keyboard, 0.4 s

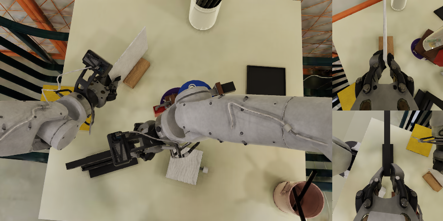R -96 756 78, -67 71 -21, -29 1 96, 17. L -148 808 286, 47 57 68, 82 0 -57, 3. Camera 915, 0 97 23, 100 0 0

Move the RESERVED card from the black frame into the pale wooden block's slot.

R> x17 L> f4 w1 x3
